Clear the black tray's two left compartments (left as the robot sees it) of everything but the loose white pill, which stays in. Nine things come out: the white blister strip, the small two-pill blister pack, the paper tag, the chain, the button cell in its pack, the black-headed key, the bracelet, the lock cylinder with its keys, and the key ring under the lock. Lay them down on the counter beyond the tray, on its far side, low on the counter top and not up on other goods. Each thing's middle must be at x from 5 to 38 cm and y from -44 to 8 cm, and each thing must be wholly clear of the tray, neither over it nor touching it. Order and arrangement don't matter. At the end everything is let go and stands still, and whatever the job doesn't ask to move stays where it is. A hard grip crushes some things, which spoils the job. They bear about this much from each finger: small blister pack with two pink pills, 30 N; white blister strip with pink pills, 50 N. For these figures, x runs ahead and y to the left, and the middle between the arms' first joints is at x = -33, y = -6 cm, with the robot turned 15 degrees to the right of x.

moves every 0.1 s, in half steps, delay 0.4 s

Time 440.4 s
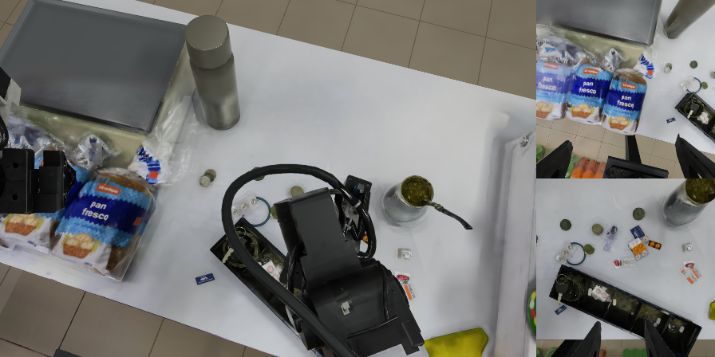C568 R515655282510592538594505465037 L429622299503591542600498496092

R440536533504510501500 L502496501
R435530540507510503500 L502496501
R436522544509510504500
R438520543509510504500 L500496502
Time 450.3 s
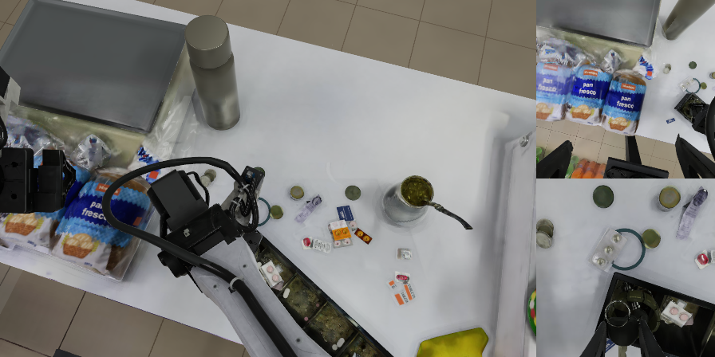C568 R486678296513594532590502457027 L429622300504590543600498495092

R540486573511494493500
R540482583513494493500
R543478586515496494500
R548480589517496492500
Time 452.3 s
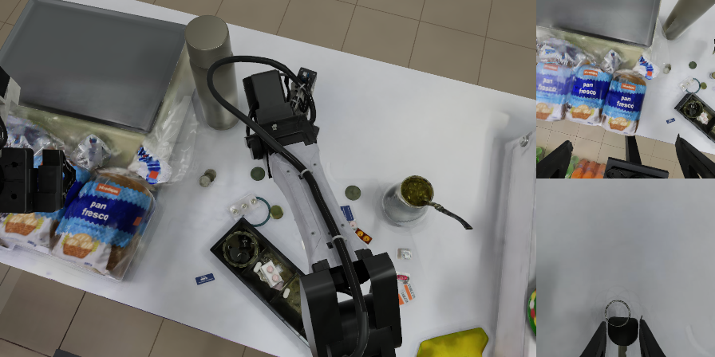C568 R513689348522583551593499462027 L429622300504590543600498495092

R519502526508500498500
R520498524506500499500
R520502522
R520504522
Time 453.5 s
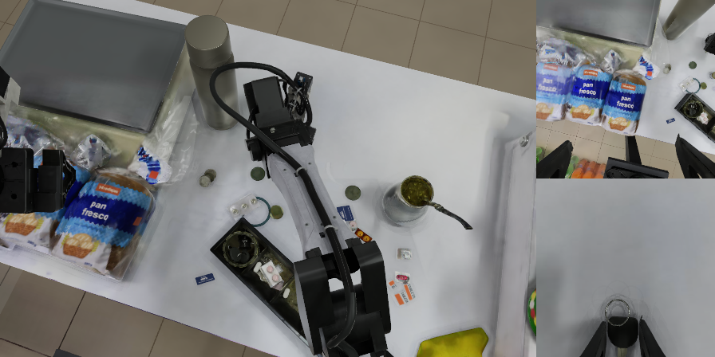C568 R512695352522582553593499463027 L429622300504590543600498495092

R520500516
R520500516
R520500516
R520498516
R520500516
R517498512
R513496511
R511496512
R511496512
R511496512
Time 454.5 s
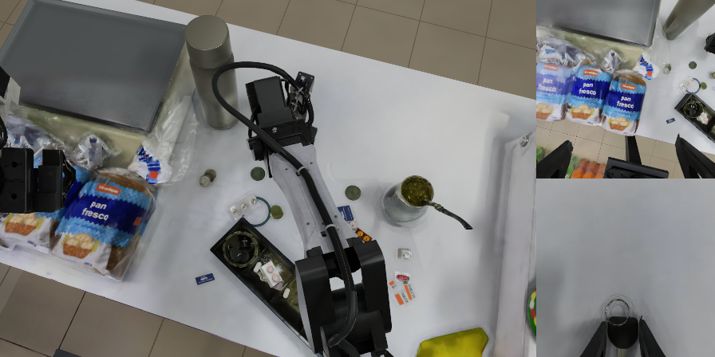C568 R513695353523582553593499463027 L429622300504590543600498495092

R512496509
R512496509
R512496509
R512496509
R512496509
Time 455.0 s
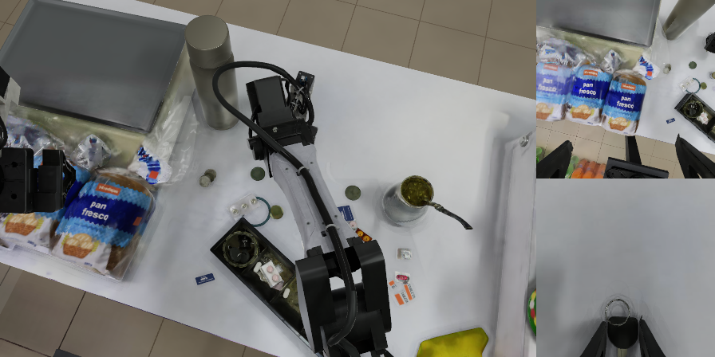C568 R513695353523581554593499463027 L429622300504590543600498495092

R512496509
R512496509
R510496508
R505498505
R499498502
R497498503
R497498503
R497496503500500502514
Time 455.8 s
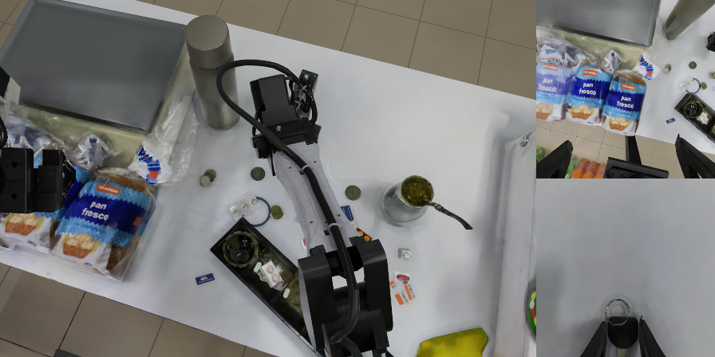C568 R515695354523581554593498462027 L429622300504590543600498495092

R497498503500500502508
R496496501
R496496499
R496496499
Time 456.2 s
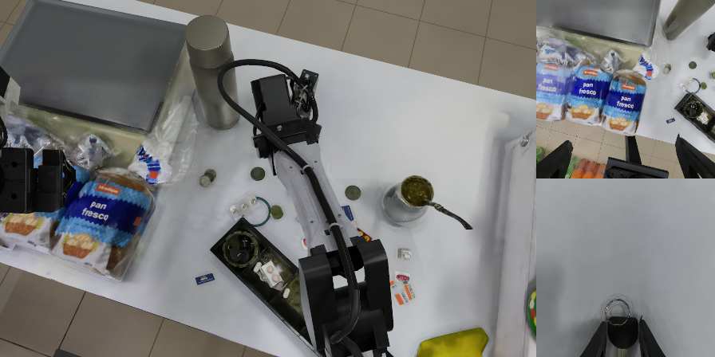C568 R515695354523581554593498462035 L429622300504590543600498495092

R496498499
R496496499
R496496499
R496496499
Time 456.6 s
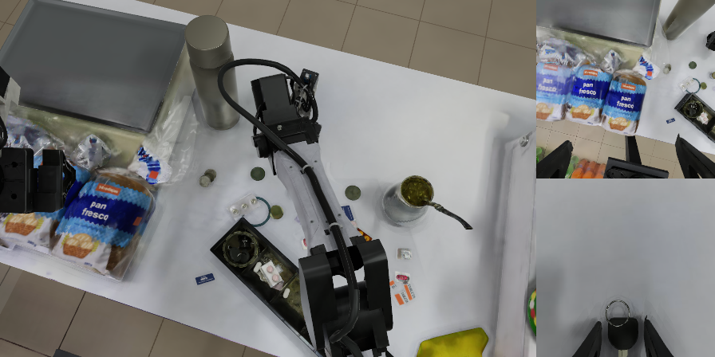C568 R515695354523581554593498462036 L429622300504590543600498495092

R496482501502500501500
R495470503505500503500
R495448503507500503500
R495428503509500504500
R495408489507498503500
R494388475503498503500
R482386451503494503500
R472396435506488507500
R467420438506488507500
R457442432502484508500
R447458424500480508500
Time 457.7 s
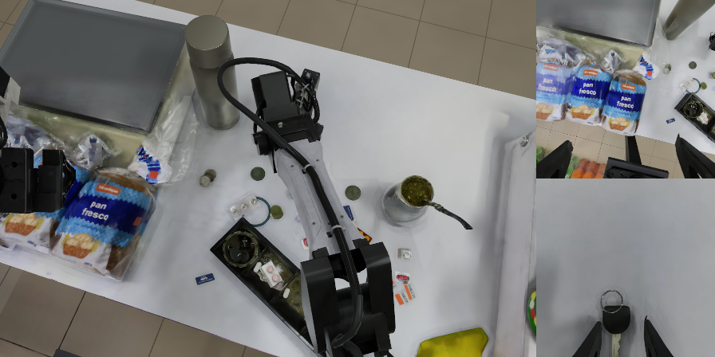C568 R516690350524583551593496463036 L429622300504590543600498495092

R441462413498478509500
R439456414500478510500
R441452413502478510500
R443454415502478510500
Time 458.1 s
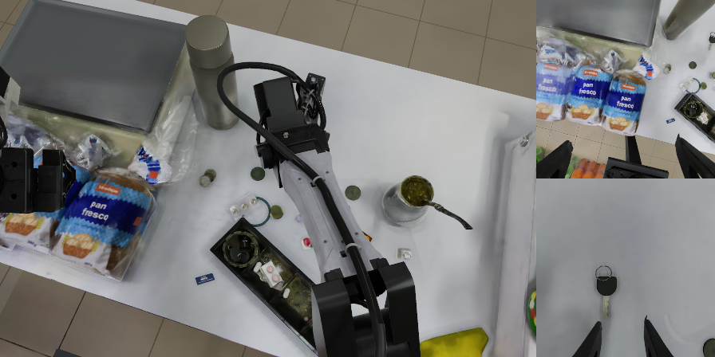C568 R515685339521584550594496466036 L429622300504590543600498495092

R445460412502478510500
R445464412500478510500
R446466412500478510500
R446466410500478510500
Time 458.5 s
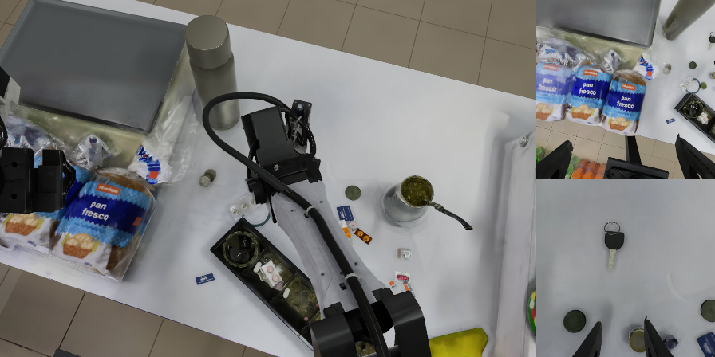C568 R509683326516586549597497475036 L429622300504590543600498495092

R448468411500480510500
R450470419500482510500
R459472438502484510500
R463478447500486510500
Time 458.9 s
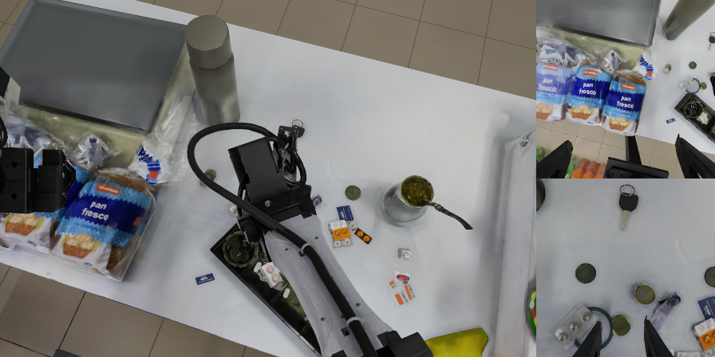C568 R503682311509587548599498484036 L429622300504590543600498495092

R468482452500488508500
R467484454500490508500
R470484458500490508500
R472482461500492508500
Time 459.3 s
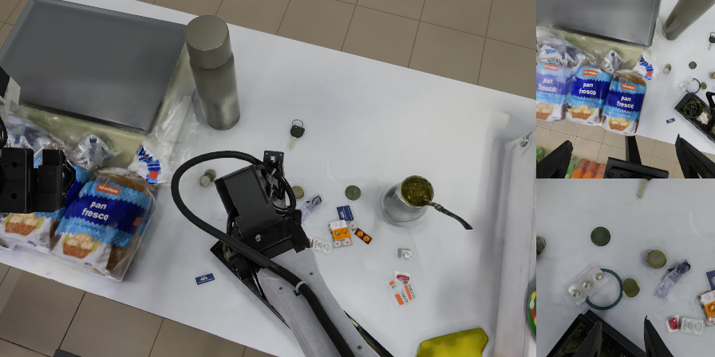C568 R500681303505588547599499490036 L429622300504590543600498495092

R475480465502492508500
R476480467502492508500
R475482465500492508500
R476482467500494508500
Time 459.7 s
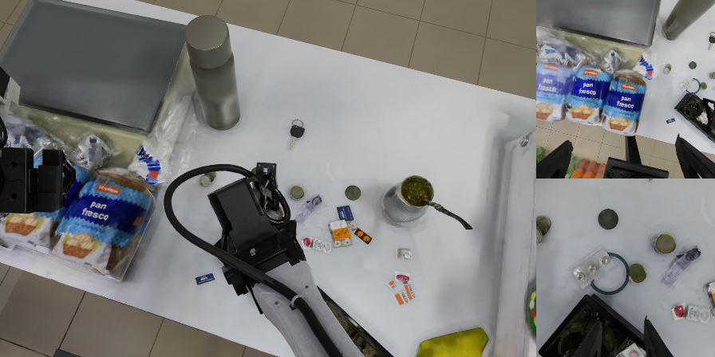C568 R498682298504589545600499494036 L429622300504590543600498495092

R477482471502494508500
R480480474502496508500
R484480477502496508500
R485478481502496508500
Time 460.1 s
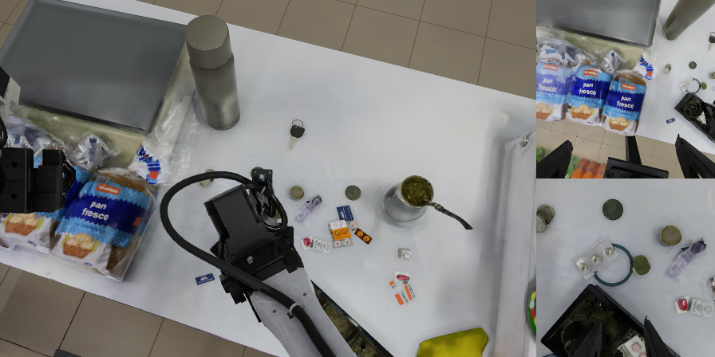C568 R496683296503590544600499496036 L429622300504590543600498495092

R485478481502496508500
R485478481502498508500
R485478481502498508500
R485478481504498507500
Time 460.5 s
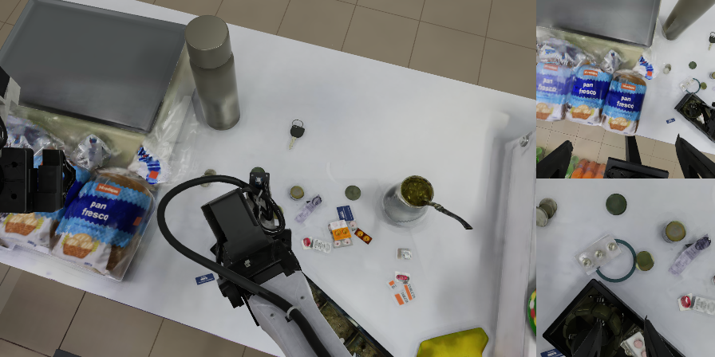C568 R496683295502590544600499497036 L429622300504590543600498495092

R485478481504498507500
R485478481502498508500
R486478483502498508500
R486478483504498507500
R486478483504498507500
R486478483502498508500
R486478483504498507500
R484478483504498507500
R486478483502498508500
R486478483502498508500
R486478483504498507500
R484478483504498507500
R486478483504498507500
R486478483504498507500
R486478483502498508500
R486478483502498508500
R486478483504498507500
R484478483504498507500
R485480481502496508484
R487480480502496508484
R487486480499496506493
R487492478499496506500
R489498478497498505500
R489504478497498503500
R489508478495498503500
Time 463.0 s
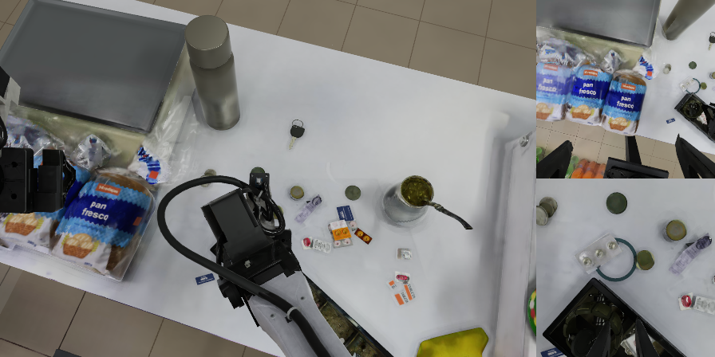C568 R496683295502590543600499497020 L429622300504590543600498495092

R489508478495496503500
R491514478494496501500
R490520476492498502500
R490522476492498500500
R490518476492498502500
R491514478494496501500
R491512478494496501500
R491512478494498501500
R491512478494498501500
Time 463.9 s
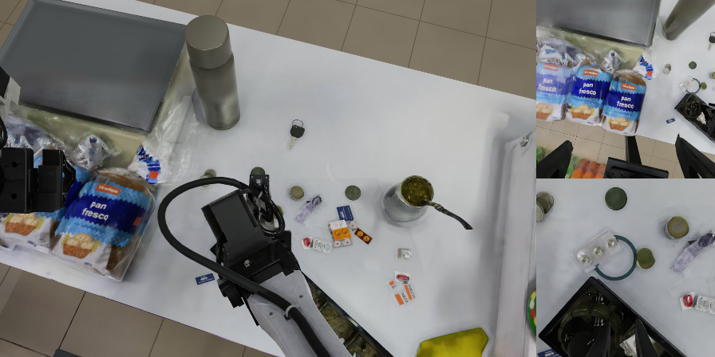C568 R496685295503591542600499497020 L429622300504590543600498495092

R491512478495498503500
R491512478494498501500
R491512478494498501500
R491512478494498501500
R491512478494498501500
R491512478494496501500
R491512479494498501500
R494508485
R497504488
R497504488
R497504488
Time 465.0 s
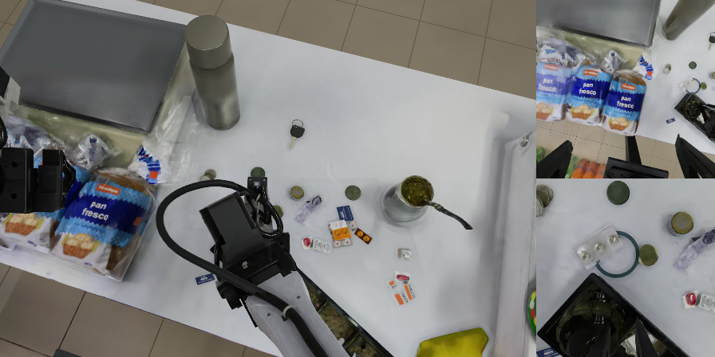C568 R495686294502591541600498498020 L429622300504590543600498495092

R497504488
R497504488
R498504490
R498502492
R496496499
R496494501
R496494501
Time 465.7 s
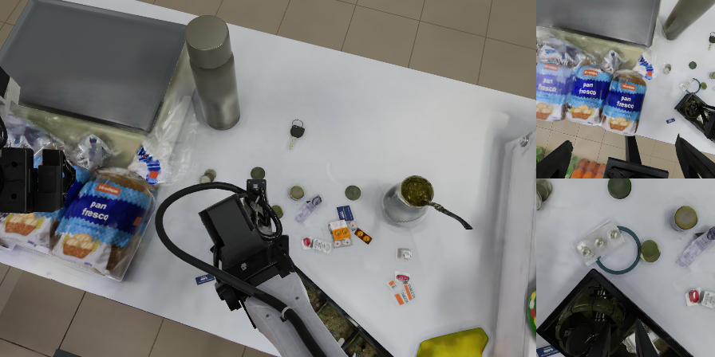C568 R495687292502592540600498498020 L429622300504590543600498495092

R497494503
R497494503
R497494503502500501495
R497494503502500501495
R497494503502500501491
R499494502502500501492
R499494502502500501494
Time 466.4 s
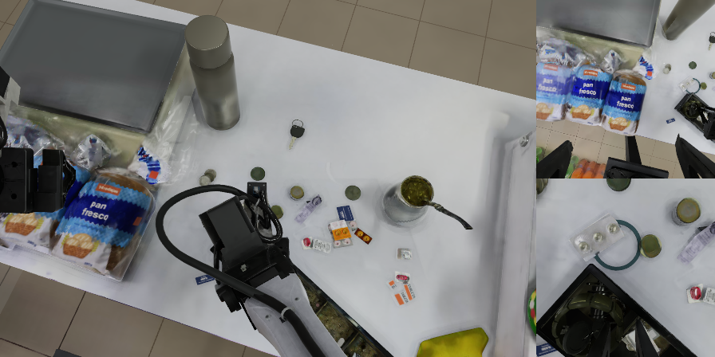C568 R495687292502592539600498498018 L429622300504590543600498495092

R501494504502500501495
R501494504502500501495
R501494504502500501495
R501494504502500501505
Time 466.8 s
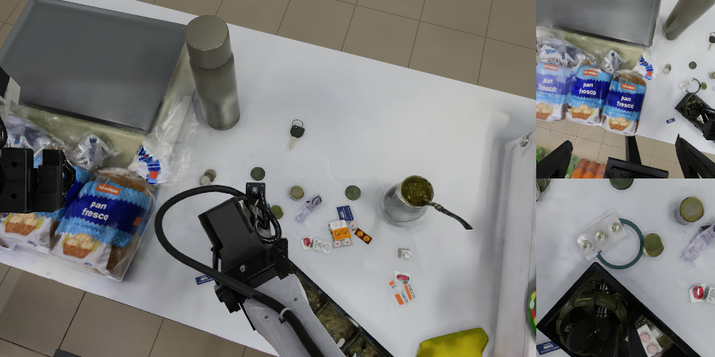C568 R495687292502592539600499498007 L429622300504590543600498495092

R501494504
R501494504
R501494504
R500494502
R499494502
R499494502
R499494502
R499494502
R499494502
R499494502
R499494502
R499494502
R499494502
R499494502
R498494500
R499494502
R499494502
R499494502
R499494502
R500494502
R500496502
R499496502
R500496502
R500496502
R500496502
R499482502504500501500
R495466505509500504500
R493450506514500505500
R496442507514500507500
R497442505514502507500
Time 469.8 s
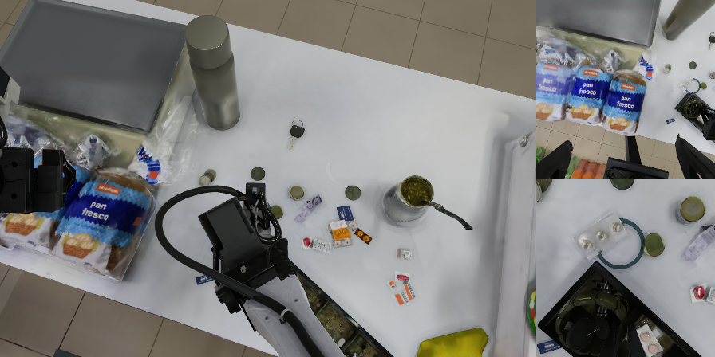C568 R494686292500592540600500498007 L429622300504590543600498495092

R497442503514502507500
R505452511509502504500
R514462517
R529478536
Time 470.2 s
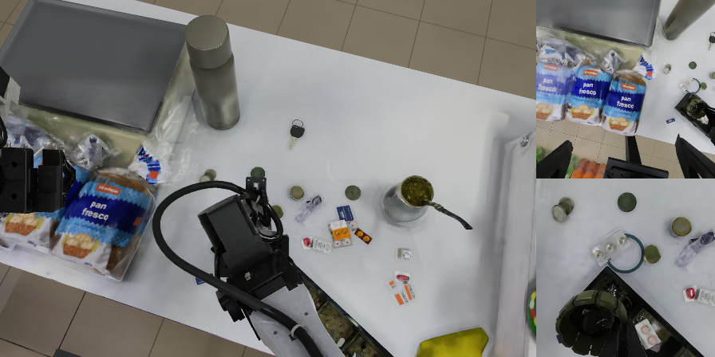C568 R493676293496588548600505499007 L429622300504590543600498495092

R541478560503500497500
R553484576
R555502577499498494500
R543514562496496493500
